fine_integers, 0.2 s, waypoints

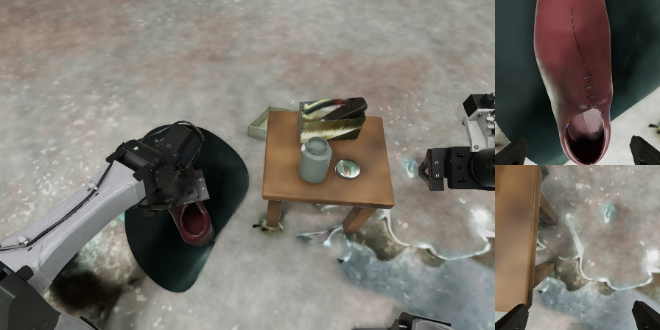R 270 -367 303, 45 -1 -89, -3 -100 0, 92. L 307 155 135, 20 2 -98, 28 -96 4, 92. Camera 9 -11 803, 50 1 -87, -2 -100 -2
27029,-36688,30339,30531,-475,7249,9200,30698,15509,13520,30807,4481,3195,9200

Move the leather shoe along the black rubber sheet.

27028,-36687,30340,30531,-474,7250,9200,30315,15224,12426,31216,4979,3262,9200
